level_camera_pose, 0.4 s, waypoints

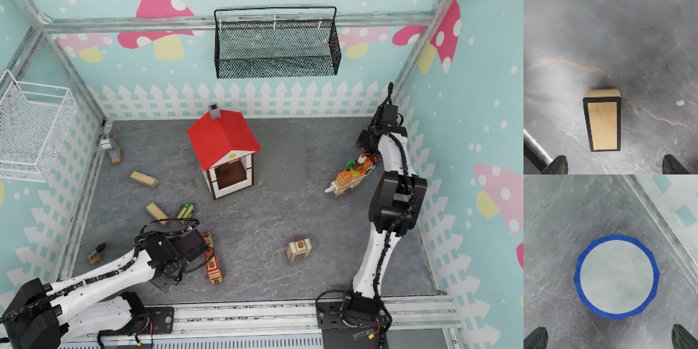R 416 902 640, 24 88 40, 86 0 -51, 91. L -243 921 221, -18 97 15, 54 -2 84, 68. Camera 986, 1 86 51, 100 -2 0
R604725410524588540586500449091 L439730305482597515554498584068

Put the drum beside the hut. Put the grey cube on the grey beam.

R605726411526587542586499448093 L437730304478597513554501584067
